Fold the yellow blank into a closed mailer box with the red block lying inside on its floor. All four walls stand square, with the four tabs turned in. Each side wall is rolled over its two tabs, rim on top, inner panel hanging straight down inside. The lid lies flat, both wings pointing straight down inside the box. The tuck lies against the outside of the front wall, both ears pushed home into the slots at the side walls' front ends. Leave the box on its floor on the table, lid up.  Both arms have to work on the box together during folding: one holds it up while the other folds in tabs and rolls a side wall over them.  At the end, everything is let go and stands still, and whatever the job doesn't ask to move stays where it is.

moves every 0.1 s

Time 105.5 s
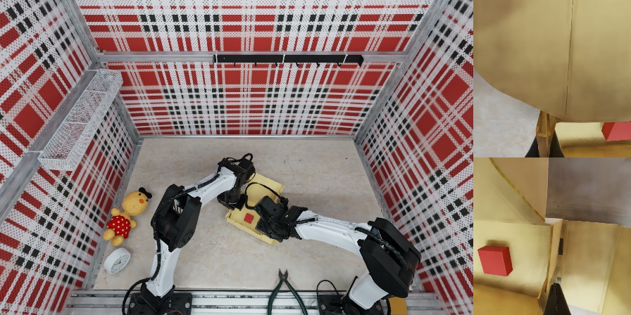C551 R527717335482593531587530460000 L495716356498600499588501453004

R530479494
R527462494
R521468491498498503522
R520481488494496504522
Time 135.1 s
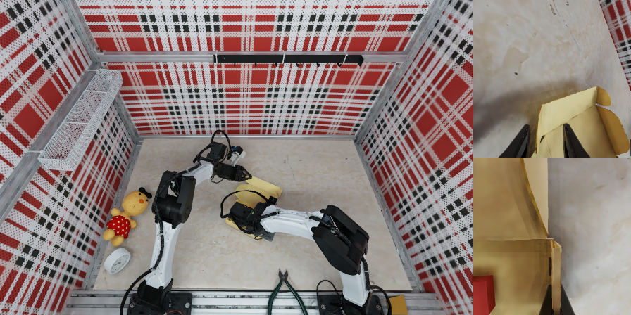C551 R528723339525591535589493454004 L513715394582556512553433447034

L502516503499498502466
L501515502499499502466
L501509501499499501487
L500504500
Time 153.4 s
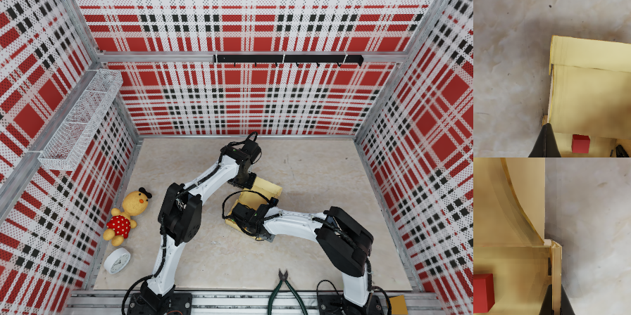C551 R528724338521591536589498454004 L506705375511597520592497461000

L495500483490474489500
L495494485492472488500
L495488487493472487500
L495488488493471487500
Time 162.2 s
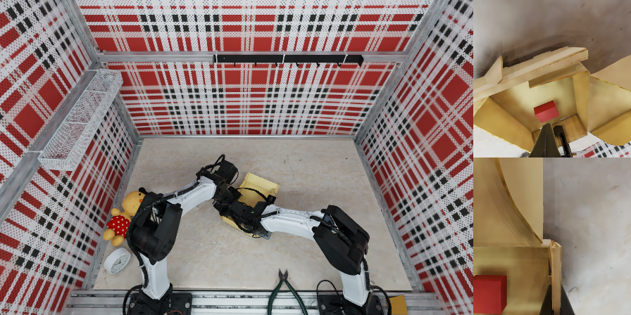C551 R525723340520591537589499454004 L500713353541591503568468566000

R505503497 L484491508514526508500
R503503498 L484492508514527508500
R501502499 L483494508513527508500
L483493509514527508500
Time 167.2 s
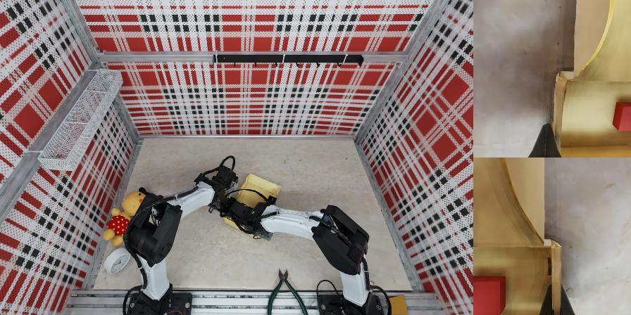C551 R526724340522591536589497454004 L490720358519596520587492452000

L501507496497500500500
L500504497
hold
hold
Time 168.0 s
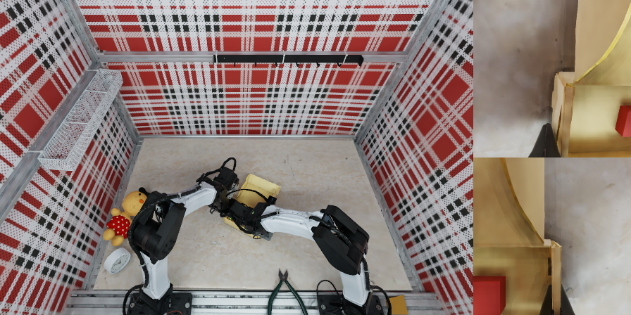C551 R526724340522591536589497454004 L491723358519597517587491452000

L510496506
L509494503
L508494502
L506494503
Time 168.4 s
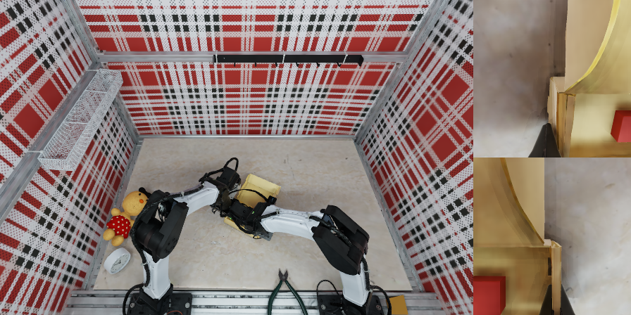C551 R526724340522591536589497454004 L492723358519597516587491452000

L505494504
L501486506
L498479508
L495472509
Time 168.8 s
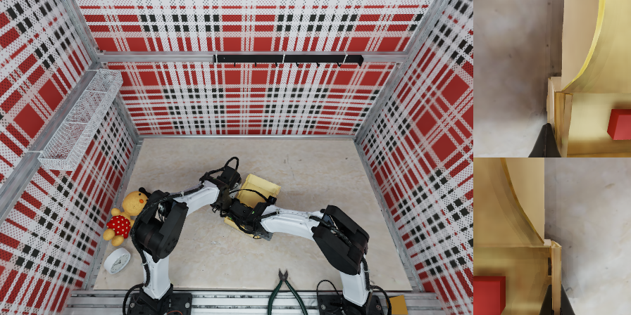C551 R526724340522591536589497454004 L493721358519597516587490452000

L493468509
L493473507
L494477506
L496480505504501500500
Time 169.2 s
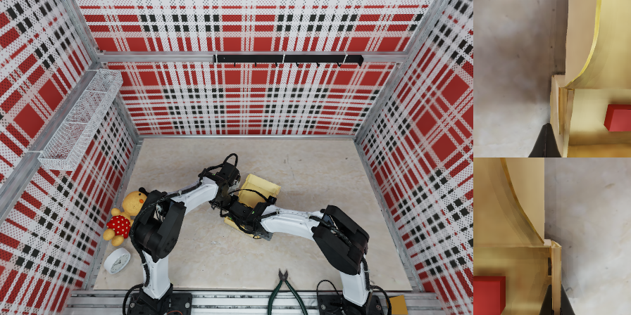C551 R526724340522591536589497454004 L492719358519597514588490453000

L498481506504501500500
L498481507504501499500
L499483508505501499500
L498489505503500500500
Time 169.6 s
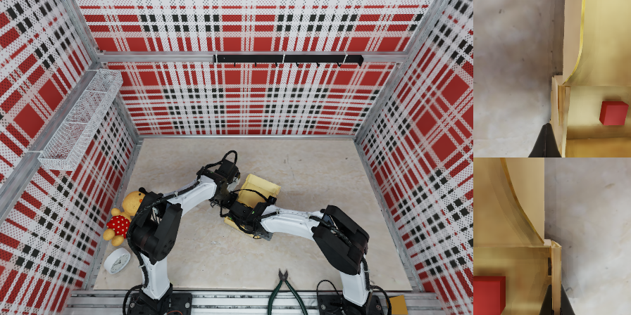C551 R526724340522591536589497454004 L492714360520596517587490452000

L498497502
L499501501
L499503501
L499502501
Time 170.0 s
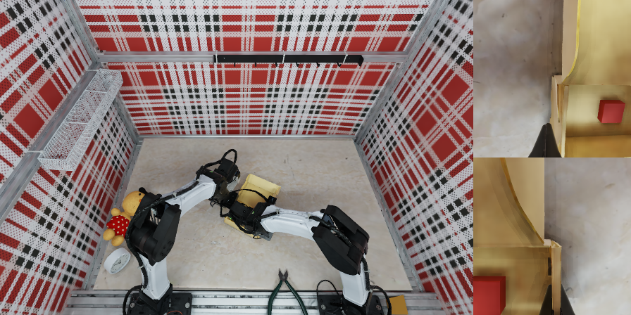C551 R526724340522591536589497454004 L491713360520596517587490452000

L500503501
L500503500
L500503500
L500503500
L500503500
L500503500
L500503500
L500503500
L500503500
L500502500
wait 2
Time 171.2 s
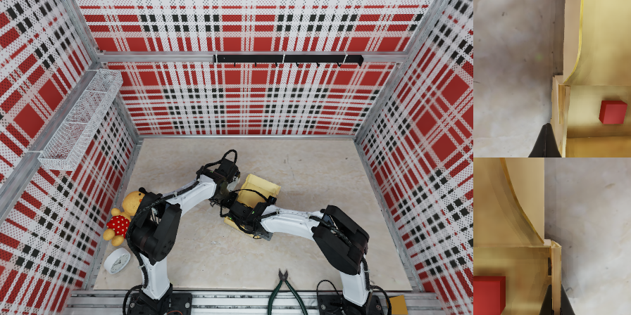C551 R526724340522591536589497454004 L491714360520597517587491452000

hold
L500498501501501501540
L500496501502501502540
L500494502503502503540
L500492501503502504521
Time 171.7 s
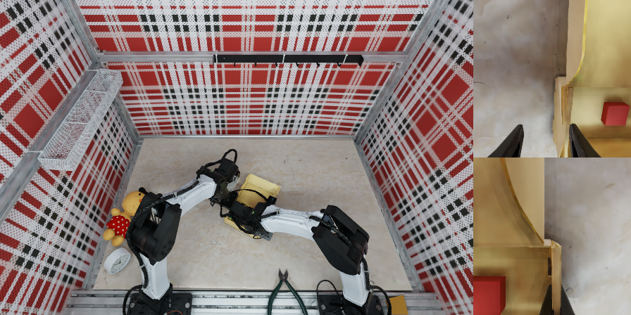C551 R526724340522591536589497454004 L491713361518597519587493452052

L500493500502502503513
L500495499501502503500
L500506497501502504500
L501515497503502507500
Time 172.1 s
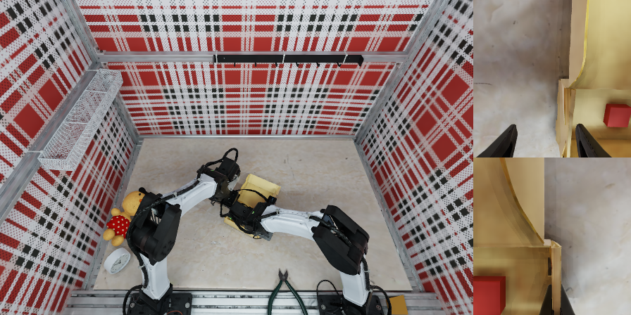C551 R526724340522591536589497454004 L491713362515597521587496452060

L501523496504502508500
L500531495504501510500
L493524499502500507500
L488515504502499505500
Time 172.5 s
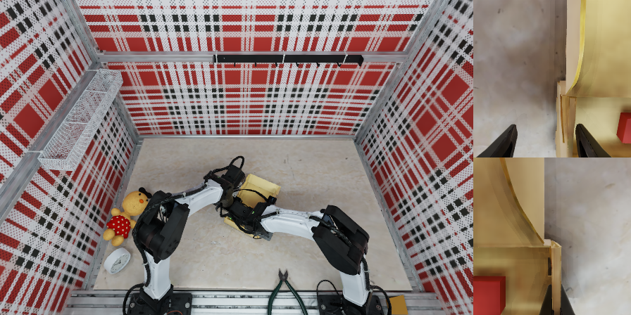C551 R526724340522591536589497454004 L491720361509597523586504449060

L488506505
L487503504
L488504501
L489504499
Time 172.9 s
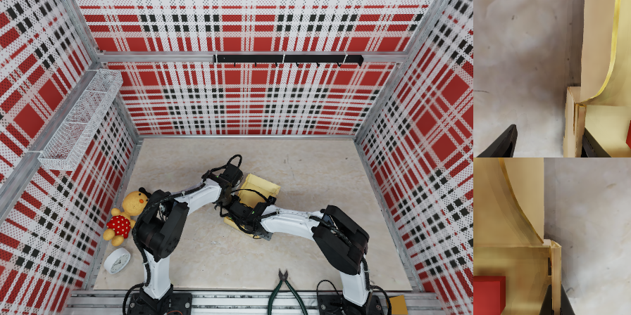C551 R526724340521591536589498454004 L490720363508597525587505451060

L490504498
L491504497
L496499489497501498500
L500495481495501494500
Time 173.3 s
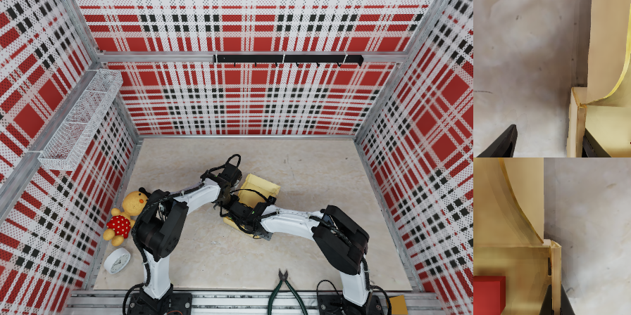C551 R526724340521591536589498454004 L489720363508597525587505450060

L495494469494501492500
L491491460495501492500
L490492465496500494500
R503499502 L491497472495500497500
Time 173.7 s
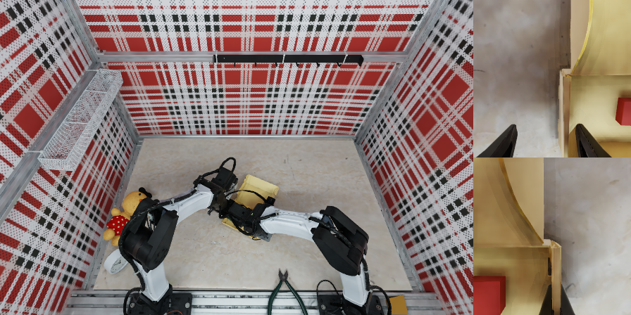C551 R525724339521591536589498455004 L487717356515596524586499450060

R503499502 L492502479495500499500
R503499502 L491504479495500500500
R503499502 L490502478496500500500
R502499501 L492499482
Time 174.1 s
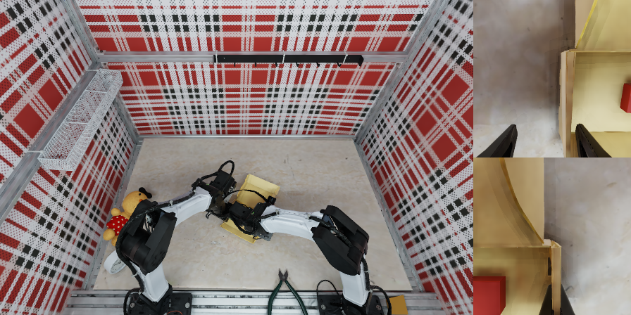C551 R526724339522591536589497454004 L486719353515597521586498450060

L495497487
R498499500 L500492497
R498499500 L503490502
R498499500 L505488504
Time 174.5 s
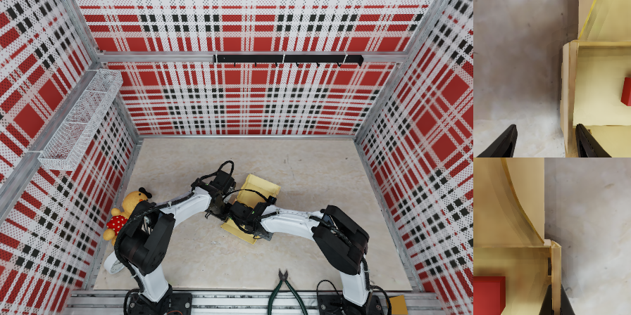C551 R526724339522591536589497454004 L486717353515597521586498450060

R498499500 L502481508498500497500
R498500500 L496477506496500496500
R498500500 L494483502495500496500
R498499500 L496491496496501497500
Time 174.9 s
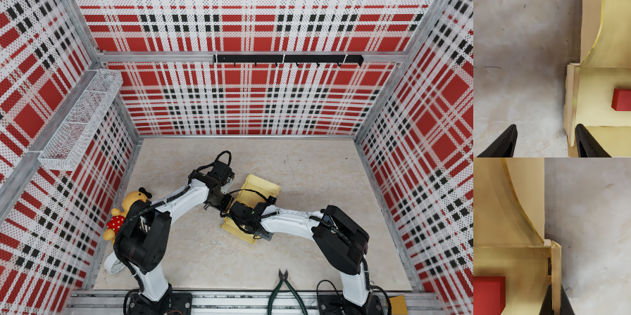C551 R526724339522591536589497454004 L485711358517596522588496452060

R498499500 L500499490496502499500
L502500490496503499500
L502500492497503499500
L503499493498502498500
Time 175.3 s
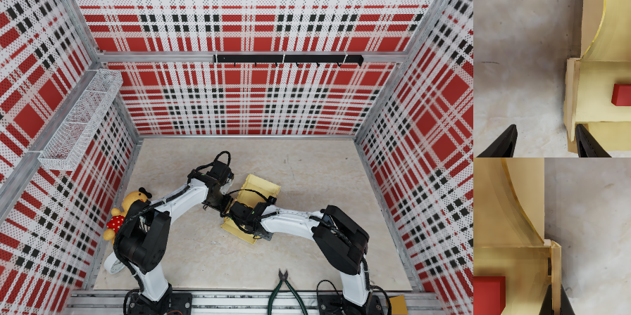C551 R526724339522591536589497454004 L485711357517597519587494451060

L503499495
L502498496
L500499497
L499499498
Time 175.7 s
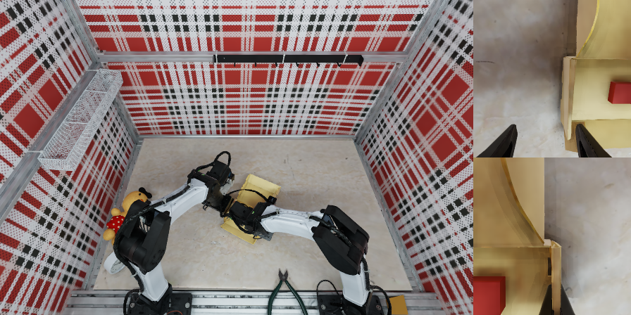C551 R526724339522591536589497454004 L485711356519597518587493451060

L499499498
L499499498
L499498499
L500498501
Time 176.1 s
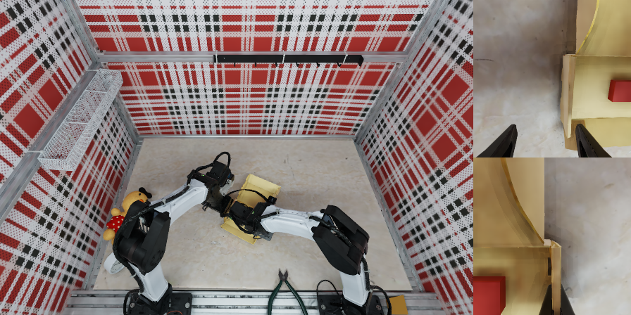C551 R526724339522591536589497454004 L485711355519597518587492451060

L500498501
hold
hold
L498498498499500499527
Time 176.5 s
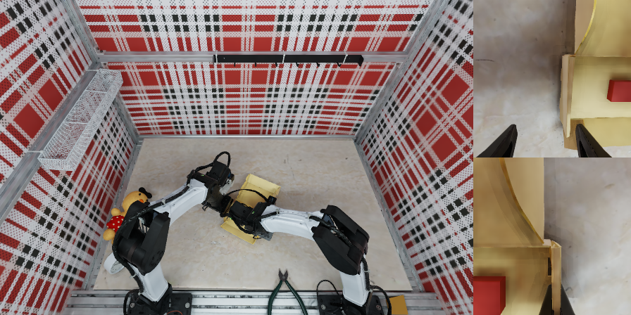C551 R526723340522591536589497454004 L485711355519597518587492451066

L497496495498500497527
L496494492497500495514
L494494491496499494500
L496502481494499492500
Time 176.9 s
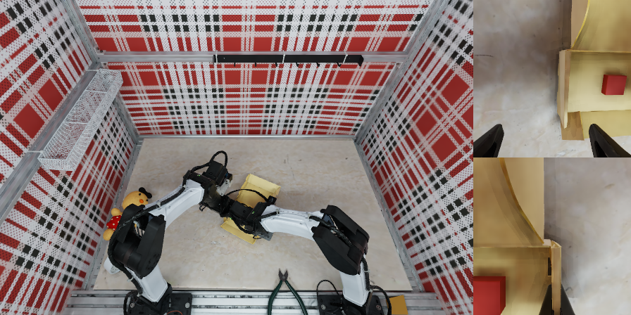C551 R526723340522591536589497454004 L484709353523596517586488451086

L500511471493500489500
L503511476494501491500
L505504490497500493500
L506510504500499495500
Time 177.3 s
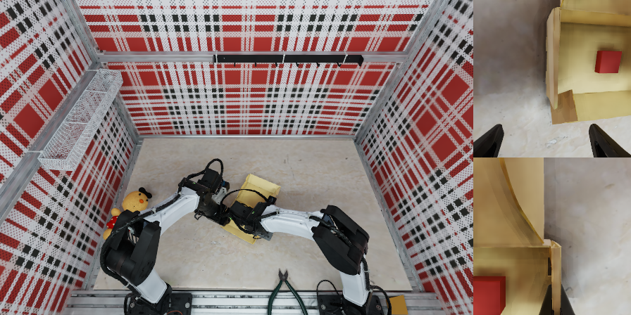C551 R526723340522591536589497454004 L484712345529595510585479451086

L504523505501499497500
L494521507503499503500
L486512512505498509500
L484504516507498511500
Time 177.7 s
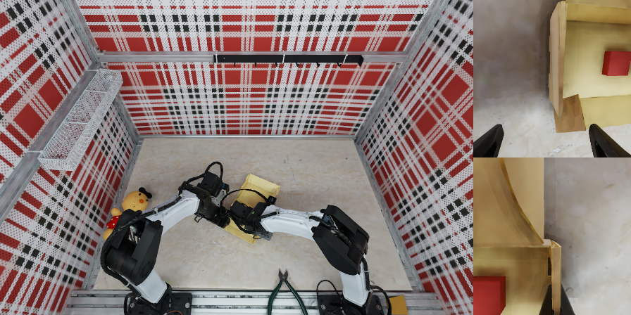C551 R526723340522591536589497454004 L482716346527595513585482451086

L483502516507499512500
L484500515506499512500
L484498515507499512500
L488497513505499509500
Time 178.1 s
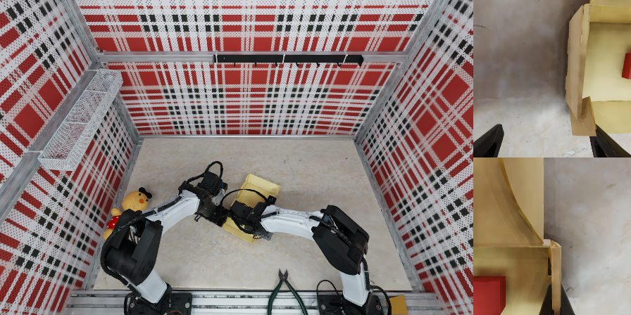C551 R526723340521591536589497454004 L479716348519597518587492451086

L492497510504499507500
L498492506503500504500
L502488502502500503500
L503476499501499500500
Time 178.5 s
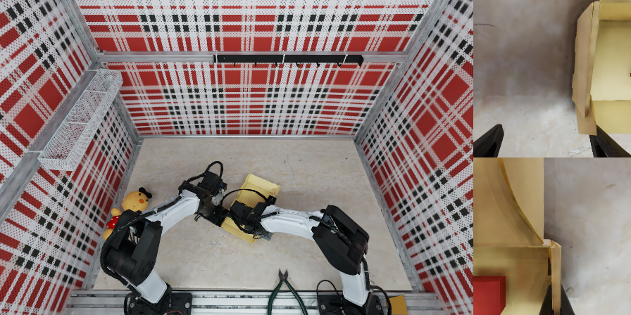C551 R526723340521591536589497454004 L478715348516597518587495450086

L503466497499499497500
L501471494499491493460
L501483490498484490460
L501495485496479488461
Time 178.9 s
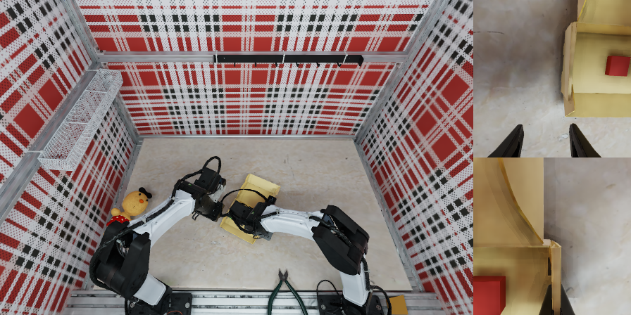C551 R526723340521591536589497454004 L479706346521595521589490455043

L501503484495475488481
L502503487496474487491
L504500490498473486500
L505498492499472485500
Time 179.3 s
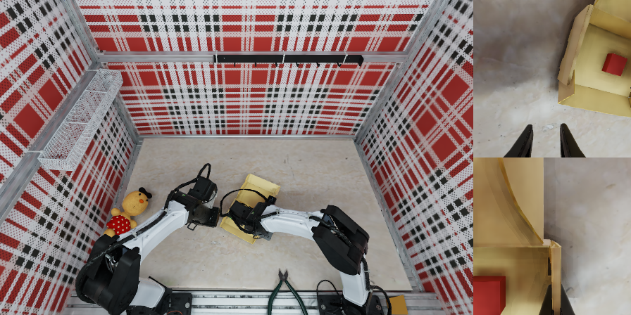C551 R526723340521591536589497454004 L477707340526594523595479478029

L506498493500472485500
L507498493499472485500
L507499493499473486500
L506498493499472486500
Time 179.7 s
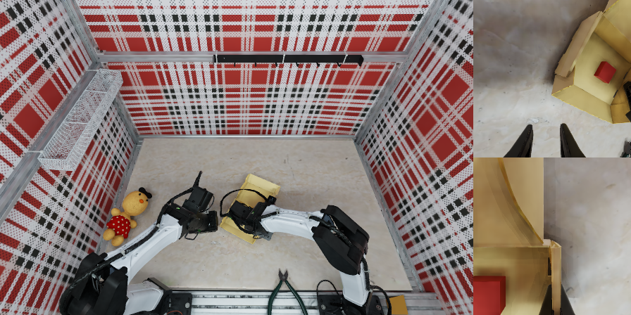C551 R526723340521591536589497454004 L478707335531590529594467502029

L505499493499472486500
L504499494499471486500
L502499495499471486500
L505499499499472487500
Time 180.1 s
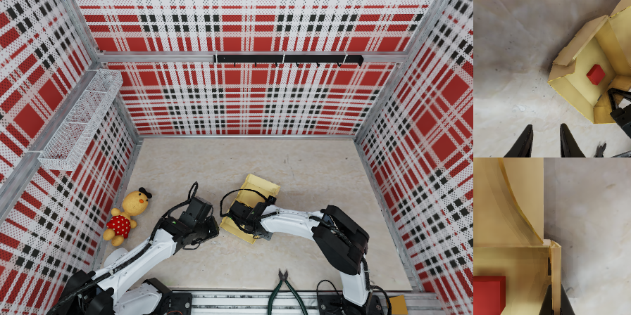C551 R526723340521591536589497454004 L479707329536586535586454524029

L508499503500472488500
L511499505500473489500
L511499506500473489500
L510498507500472489500
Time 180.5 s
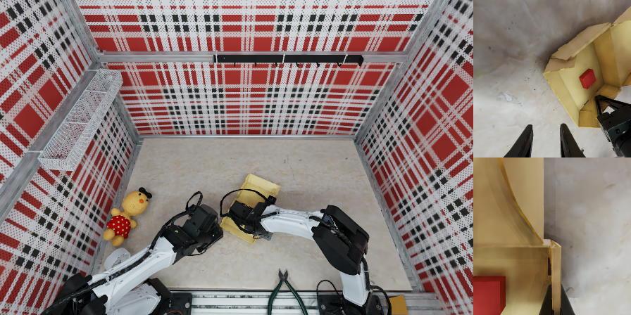C551 R526723340521591536589497454004 L484707327537583541573447542029

L510498508501472489500
L506498508501478492500
L504499508501479493500
L504499508501480493500
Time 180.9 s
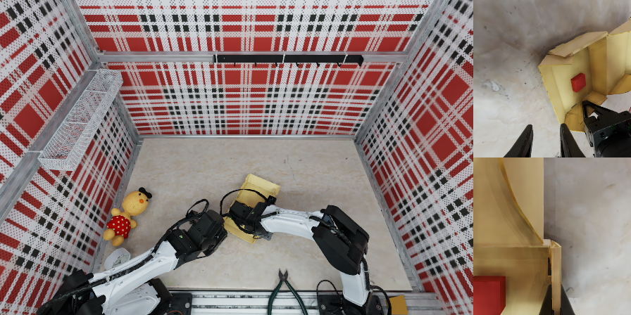C551 R526723340521591536589497454004 L487707327536581547560441555029

L504500507501480494500
L505501506501481494500
L504502506501480494500
L504503506501480494500
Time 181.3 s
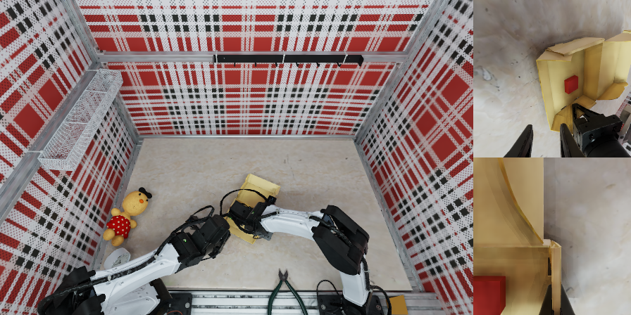C551 R526723340521591536589497454004 L490706326535578552547438562029

L501503506501484496500
L498503508501488498500
L496503508501491500500
L497503507501494501500
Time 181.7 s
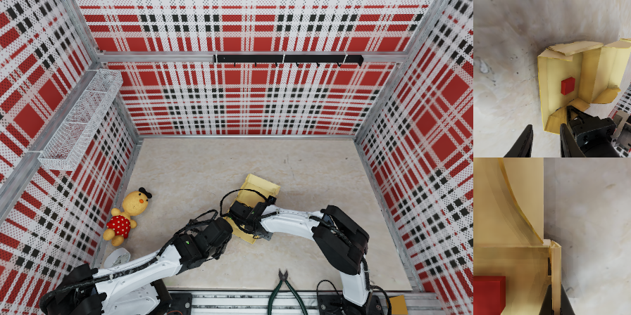C551 R526723340521591536589497454004 L490706326534577554540436566029

L497504506501495502500
L497503506501496502500
L498502505501497501500
L499500503
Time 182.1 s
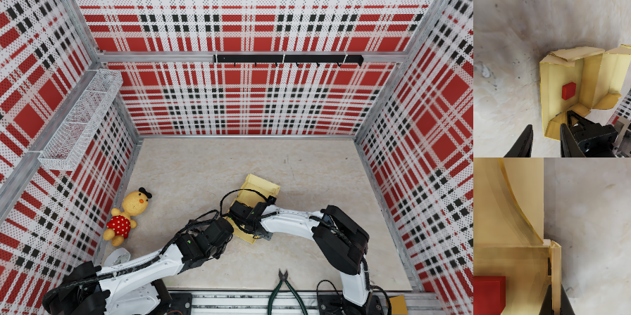C551 R526723340522591536589497454004 L490707327531577555539437567029

L500499502
hold
hold
hold
hold
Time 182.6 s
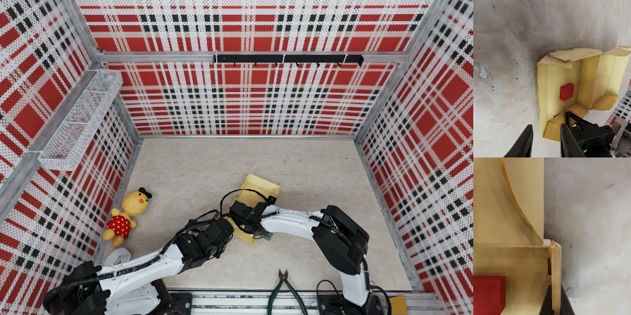C551 R526723340522591536589497454004 L490707328531577556538436567029

R500501500500500500522
R500500500500500500522
R500500500500500500516
hold
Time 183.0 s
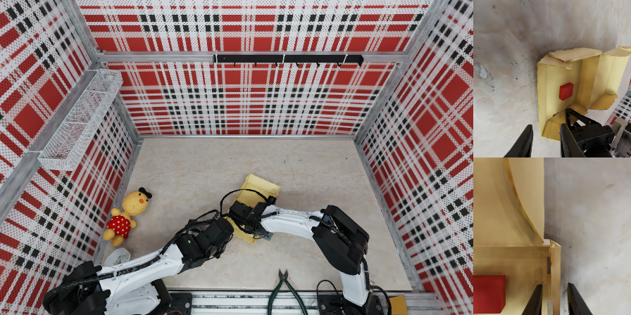C551 R526723340522591536589497454025 L490707328531577556538436567029

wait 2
R500485500
R500470500
R499471501
R498464501 L502511503504500499491
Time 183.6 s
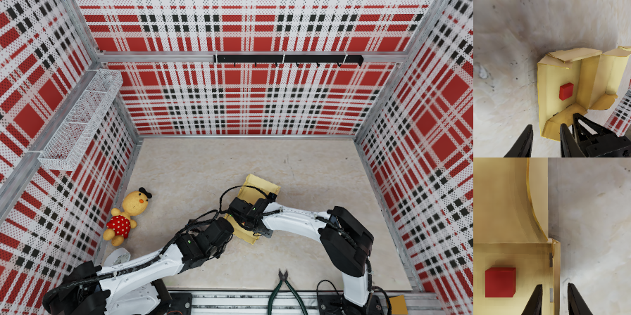C551 R526716340521591537589498454025 L490707328531577556538436567027

R501463499 L503521507507499497491
R503474498 L502518507507499497495
R512476506498500501500 L505515512510499495500
R523480514496499503500 L511510518514499491500
